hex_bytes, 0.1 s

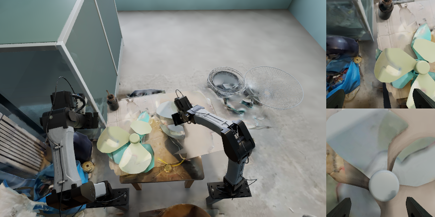R 96 903 550, -15 87 46, 93 -4 37, 74. L -348 682 396, -4 88 47, 100 0 7, 92. Camera 987, -1 83 56, 100 1 0

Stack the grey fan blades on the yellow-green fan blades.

7E88198118087FE7F933B800800800800800800000
